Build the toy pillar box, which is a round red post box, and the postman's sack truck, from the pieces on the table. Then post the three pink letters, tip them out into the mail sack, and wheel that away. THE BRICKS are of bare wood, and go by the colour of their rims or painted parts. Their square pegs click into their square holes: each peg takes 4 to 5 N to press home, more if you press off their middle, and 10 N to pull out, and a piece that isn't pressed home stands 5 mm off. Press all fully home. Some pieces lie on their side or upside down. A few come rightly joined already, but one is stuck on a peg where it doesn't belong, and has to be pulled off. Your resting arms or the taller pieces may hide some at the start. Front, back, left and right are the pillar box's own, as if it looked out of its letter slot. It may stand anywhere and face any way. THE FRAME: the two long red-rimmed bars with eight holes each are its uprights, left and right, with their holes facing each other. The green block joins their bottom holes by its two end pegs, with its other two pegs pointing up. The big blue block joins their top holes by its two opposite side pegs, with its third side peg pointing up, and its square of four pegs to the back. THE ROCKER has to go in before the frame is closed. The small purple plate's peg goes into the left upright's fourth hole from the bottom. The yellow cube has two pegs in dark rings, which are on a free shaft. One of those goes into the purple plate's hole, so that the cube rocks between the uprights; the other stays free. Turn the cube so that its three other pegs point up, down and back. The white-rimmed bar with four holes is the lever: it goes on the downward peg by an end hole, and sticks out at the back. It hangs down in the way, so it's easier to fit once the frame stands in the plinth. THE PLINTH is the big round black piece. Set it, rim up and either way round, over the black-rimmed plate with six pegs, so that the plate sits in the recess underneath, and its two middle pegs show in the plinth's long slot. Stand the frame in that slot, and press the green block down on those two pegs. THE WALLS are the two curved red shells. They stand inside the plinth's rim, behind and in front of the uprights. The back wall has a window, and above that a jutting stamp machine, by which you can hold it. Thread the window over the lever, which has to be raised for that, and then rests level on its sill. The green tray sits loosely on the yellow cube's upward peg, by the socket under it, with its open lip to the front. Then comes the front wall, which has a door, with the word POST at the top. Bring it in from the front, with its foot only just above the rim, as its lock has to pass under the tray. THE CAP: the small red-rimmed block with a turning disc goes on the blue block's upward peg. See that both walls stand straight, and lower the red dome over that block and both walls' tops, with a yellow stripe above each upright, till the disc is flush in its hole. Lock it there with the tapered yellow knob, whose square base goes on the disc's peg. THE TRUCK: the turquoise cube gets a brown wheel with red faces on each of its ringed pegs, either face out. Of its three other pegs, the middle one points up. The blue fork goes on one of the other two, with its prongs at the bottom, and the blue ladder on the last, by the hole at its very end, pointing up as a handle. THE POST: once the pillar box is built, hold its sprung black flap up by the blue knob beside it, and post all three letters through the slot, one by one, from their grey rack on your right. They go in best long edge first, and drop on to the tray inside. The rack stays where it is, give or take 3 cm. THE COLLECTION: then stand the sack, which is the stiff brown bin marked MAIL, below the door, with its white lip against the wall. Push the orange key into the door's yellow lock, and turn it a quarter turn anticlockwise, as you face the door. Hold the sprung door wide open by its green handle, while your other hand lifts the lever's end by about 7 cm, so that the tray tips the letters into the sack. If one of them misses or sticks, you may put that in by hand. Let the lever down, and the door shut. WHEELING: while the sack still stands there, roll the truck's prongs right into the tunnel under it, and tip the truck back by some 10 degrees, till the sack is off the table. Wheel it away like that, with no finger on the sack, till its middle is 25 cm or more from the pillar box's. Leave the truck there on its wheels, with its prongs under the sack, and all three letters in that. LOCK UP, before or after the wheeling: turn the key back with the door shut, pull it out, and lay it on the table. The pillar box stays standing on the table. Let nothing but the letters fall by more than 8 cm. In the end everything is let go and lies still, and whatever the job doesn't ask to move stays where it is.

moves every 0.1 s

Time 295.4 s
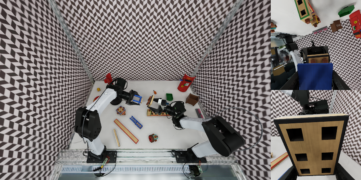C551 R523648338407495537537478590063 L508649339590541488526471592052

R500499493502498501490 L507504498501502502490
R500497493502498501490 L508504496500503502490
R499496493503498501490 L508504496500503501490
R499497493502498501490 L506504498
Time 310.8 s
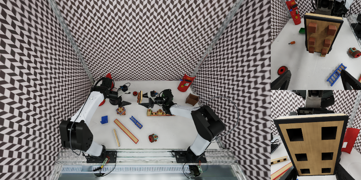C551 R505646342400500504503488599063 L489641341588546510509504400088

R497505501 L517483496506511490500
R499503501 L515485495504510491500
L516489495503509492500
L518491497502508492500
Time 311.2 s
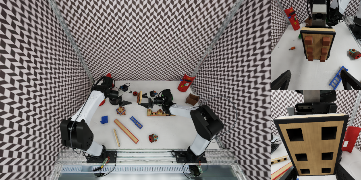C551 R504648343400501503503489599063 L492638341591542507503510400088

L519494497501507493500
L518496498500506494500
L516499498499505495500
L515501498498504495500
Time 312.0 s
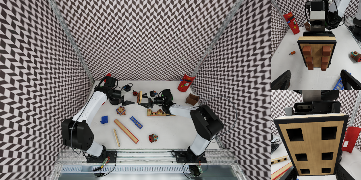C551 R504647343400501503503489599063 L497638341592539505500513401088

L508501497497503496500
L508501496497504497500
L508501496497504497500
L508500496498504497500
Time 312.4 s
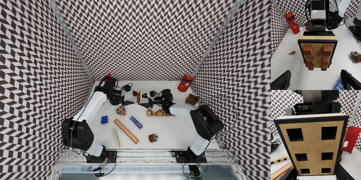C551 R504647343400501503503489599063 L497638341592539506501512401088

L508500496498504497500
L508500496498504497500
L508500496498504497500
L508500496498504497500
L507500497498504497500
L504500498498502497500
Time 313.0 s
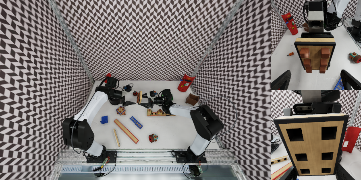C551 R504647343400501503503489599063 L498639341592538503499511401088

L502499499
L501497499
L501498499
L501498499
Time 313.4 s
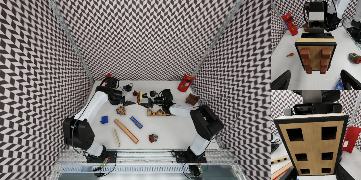C551 R504647343400501503503489599063 L498638341593538503499511401088

L501499499
L501499498
L501499498
L501499498
L501499498
L501499498
L501499498
L501499498
L501499498
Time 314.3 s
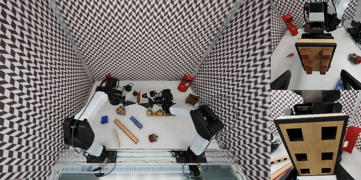C551 R504647343400501503503489599063 L499638341593537503498511401088

hold
hold
hold
hold
L502500500
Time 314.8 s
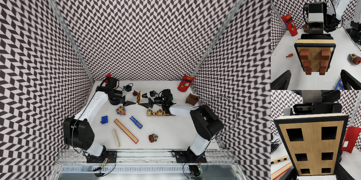C551 R504647343400501503503489599063 L499638341593537502498510401088

L504501500
L508501500501501500500
L510501501
L511502502
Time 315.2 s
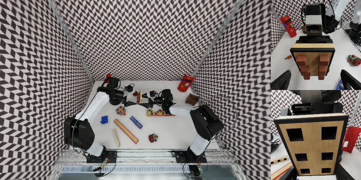C551 R504647343400501503503489599063 L502638340593536500496510401088

L511504503
L508505504
L507505506
L506505507
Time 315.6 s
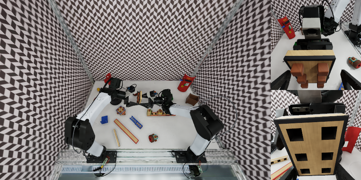C551 R504647343400501503503489599063 L505639339594535499495510401088

L506506506501498502500
L505506506501498502500
L504507507501498502500
L503507507501498503500
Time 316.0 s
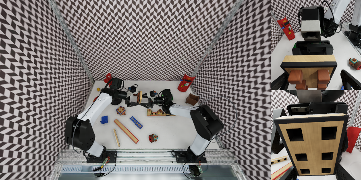C551 R504647343400501503503489599063 L507639339594534499495511401088

L501508507501497503500
L500507507501497503500
L499507507501497503500
L499506507501498503500
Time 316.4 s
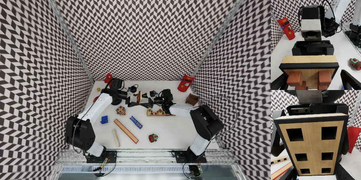C551 R504647343400501503503489599063 L507639339594534499495511401088

L499506506501498503500
L499505506501498503500
L499505506501498503500
L499505506500498503500
L499505506500498503500
L499505506501498503500
L499505506501498503500
L499505506501498503500
L499504506501498503500
L499505506501498503500
L499504505
L499502504
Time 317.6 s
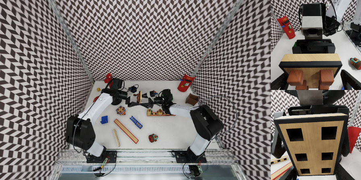C551 R504647343400501503503489599063 L507640340594535499495510401088

L499502504
L499502504
L499502504
L499502504
L499501503
L500500503
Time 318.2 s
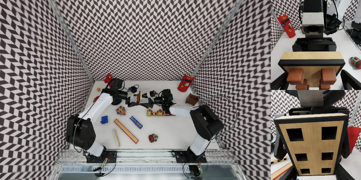C551 R504647343400501503503489599063 L507641340593537500496510401088

L500498502
L500497502
L500497501
L500498501
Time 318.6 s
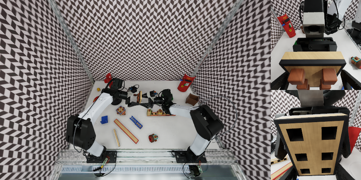C551 R504647343400501503503489599063 L507641340593537500496511401088

hold
L500498501
L500498501500500499460
L500498501500500499460
L500498501500500499460
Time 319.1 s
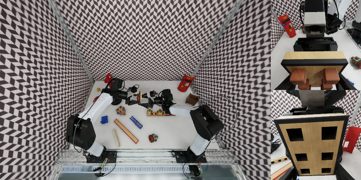C551 R504647342400501502502489599063 L507641341593537501496511401064

L500498500500500499460
L500498500500500499460
L500498500500500499460
hold
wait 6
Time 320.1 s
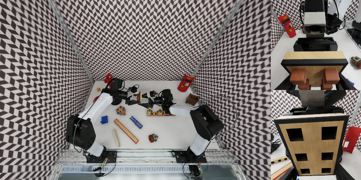C551 R504647342400501502502489599063 L507641341593537501496511401064

R500500500500500500522
R500500500500500500522
R500500500500500500519
hold
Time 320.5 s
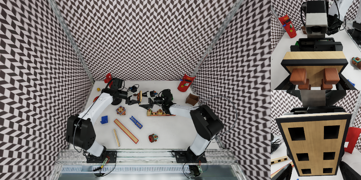C551 R504647342400501502502488599084 L507640341593536501497511401064

hold
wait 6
R504500501 L499500499498498502490
R509501501 L499500499496496503490
R513501500 L497499499492492505490
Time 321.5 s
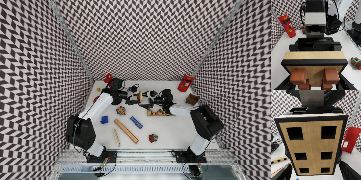C551 R505647343400501502502488599084 L507641341593536501497510401064

R516501499 L495498499490489507490
R518501495 L492497497486483509490
R520501492 L490496496483479510490
R521496494499501500500 L487496496480475511490
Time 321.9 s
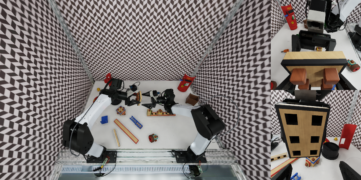C551 R510649345400502505505491599084 L505640339590543508511495401064

R520489497499503500500 L485497499478472511490
R517482501497506499500 L482500500477469511490
R514482505495509498500 L480501499477467510490
R514483510491513497500 L477501499478466509490
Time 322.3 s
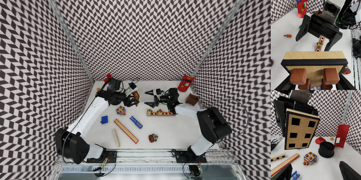C551 R515645347401503511511492599084 L501638338582553520537476410064

R515483515489516496500 L476499499479465508490
R518483517488519496500 L474499500480463506490
R519482518488520495500 L472498499481462505490
R520484514489519495500 L471498499483462503490
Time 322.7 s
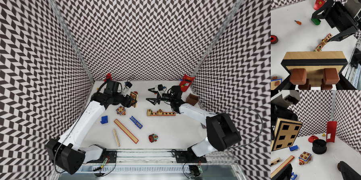C551 R520640352404509528528500596084 L495637335571562532563462433064

R519487512489518495500 L470498500484461502490
R519491509490516496500 L477506506481464502490
R518493506491514496500 L483513512478466501490
R516493504493512497500 L492522519475469500490
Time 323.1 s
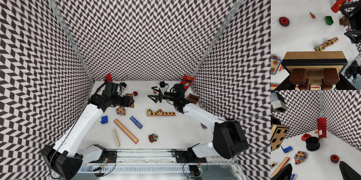C551 R525638355410516541543507590084 L489640335560570538580451465064

R515491502494510497500 L500526524473471500490
R513490501496509498500 L504529525473472500490
R512489500497508498500 L506530524473473501490
R511490499498507498500 L505531521474473502490
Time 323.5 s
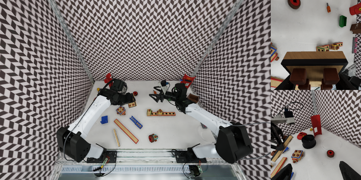C551 R528637356415521547550510586084 L491650340553579529584445497064

R510490498498506499500 L506533520474473503490
R509489498499505499500 L505536517475473504490
R508489498500504500500 L505537516475472505490
R507488497500503500500 L503539514475472507490
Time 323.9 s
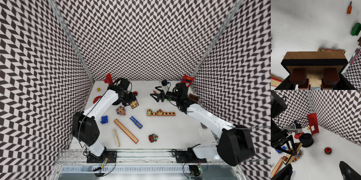C551 R530638357418525551555512583084 L494662345547587517581450532064

R506488497501503500500 L503540513475472508490
R505487497 L502540509476472509490
R505486497502502500500 L501540506478473510490
R504486497 L499536503480476511490
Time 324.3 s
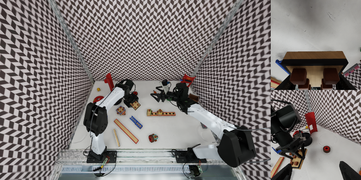C551 R532638357420527553558512581084 L497675348540591504571466561064

R503486496 L498533503483478511490
R502487496 L497529502485481511490
R502487496503500501500 L496527501487483511490
R501487496503500501500 L496524500489485511490
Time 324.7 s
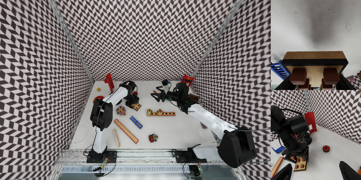C551 R532638357420528554558512580084 L498685350535593495559482579064

R501487496503500501500 L496523499490487511490
R501487496503500502500 L495520498491489511490
R501486496503500502500 L495519499492490510490
R501486496503499502500 L494518498494492509490
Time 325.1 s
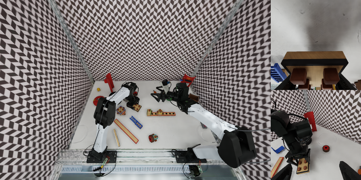C551 R532638357421528554559513580084 L499690350532594490551491585064

R501486496503499501500 L493519498495494508490
R501486496504499501500 L493518499497496508490
R501486496504499501500 L494520499498498507490
R501487496504499502500 L493520498498498507490
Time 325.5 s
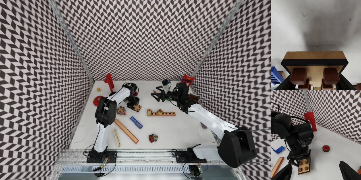C551 R532638357421528554559513580084 L499693350531594490549493587064

R501487496504499502500 L493520497498499507490
R501487496504499501500 L493520497498499507490
R500487495504499501500 L493519498498499507490
R500487495504499502500 L493518497498499507490
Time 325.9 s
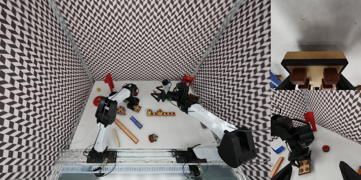C551 R532638357421528554559513580084 L499696350531594489548494587064

R500487495504499502500 L493517497498499507490
R501487496504499501500 L492515496498499507490
R500487496504499501500 L492513496498499507490
R500487495504499502500 L492512496498499507490
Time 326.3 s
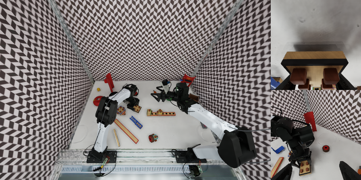C551 R532638357421528554559513580084 L499697350531594490548494587064

R500487495504499502500 L492512496498499507490
R501487496504499501500 L492511496498499507490
R500487496504499501500 L493510496498500506490
R500487495504499502500 L495508497498500505490
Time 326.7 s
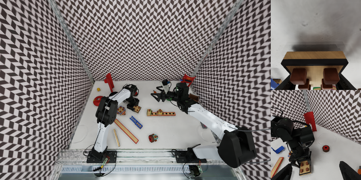C551 R532638357421528554559513580084 L498698350530595490548495588064

R500487495504499502500 L495508497498500505490
R501487496504499501500 L495507497498500505490
R501487496504499501500 L495507497498500505490
R500487495504499502500 L496506497498500504490
